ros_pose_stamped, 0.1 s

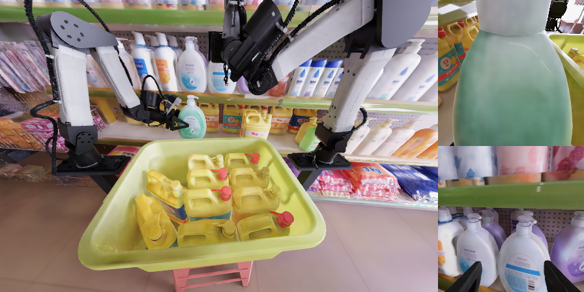R 195 -43 515, 97 14 18, 14 -99 -1, 66. L 230 118 214, -1 -97 -24, -100 0 4, 62. Camera -326 -5 495, 79 -5 -61, -5 -100 2
right_pose: {position: {x: 0.1952, y: -0.0425, z: 0.5148}, orientation: {x: -0.638, y: -0.041, z: -0.767, w: 0.058}}
right_gripper: {position: 0.0664}
left_pose: {position: {x: 0.2298, y: 0.1178, z: 0.2145}, orientation: {x: 0.564, y: -0.548, z: 0.425, w: 0.448}}
left_gripper: {position: 0.0616}

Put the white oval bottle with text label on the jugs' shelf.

right_pose: {position: {x: 0.2253, y: -0.0472, z: 0.5075}, orientation: {x: -0.646, y: -0.039, z: -0.761, w: 0.038}}
left_pose: {position: {x: 0.2160, y: 0.1287, z: 0.1816}, orientation: {x: 0.548, y: -0.559, z: 0.421, w: 0.458}}
left_gripper: {position: 0.0206}
